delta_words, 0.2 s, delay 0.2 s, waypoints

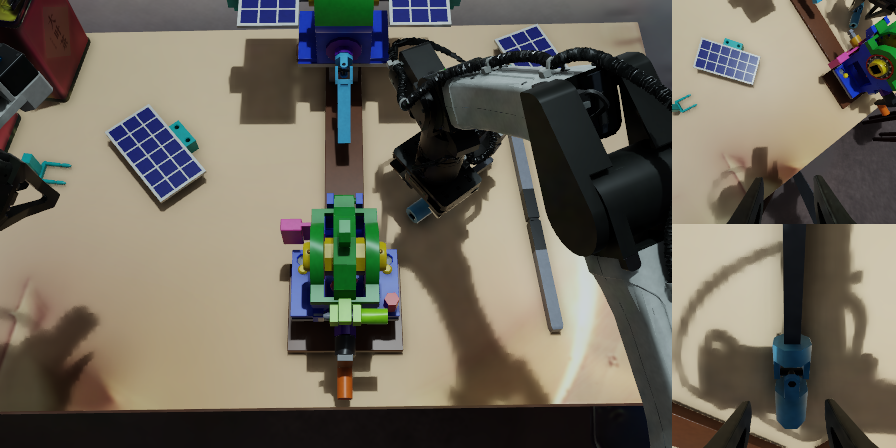R 120 818 413, -1 100 1, 61 2 -80, 52. L -289 548 286, 37 88 29, 81 -15 -56, 36. Camera 856, -1 91 41, 100 1 0

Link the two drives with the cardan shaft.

R right 1 down 21 near 1 tipnear 1 tipright 1 close 1 L right 0 tipaway 0 open 1
